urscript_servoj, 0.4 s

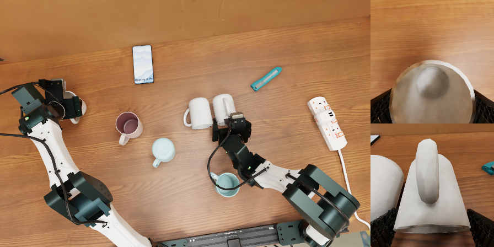R joints 37 117 42 39 31 20, 404 -55 40, 86 1 -50, 1 -100 0, 88. L joints 28 144 127 -48 14 28, 536 488 82, 48 -3 -87, -5 -100 0, 76. Camera 225 124 957, 20 -3 -98, -15 -99 0
servoj([0.6492, 2.0383, 0.7399, 0.6765, 0.5354, 0.3537]) # right
rq_move(25) # right
servoj([0.4907, 2.5077, 2.2120, -0.8351, 0.2507, 0.4875]) # left
rq_move(55) # left

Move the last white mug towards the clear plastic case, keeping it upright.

servoj([0.6531, 2.0246, 0.7288, 0.6598, 0.5314, 0.3567]) # right
rq_move(14) # right
servoj([0.4917, 2.4938, 2.2296, -0.8596, 0.2548, 0.4867]) # left
rq_move(164) # left
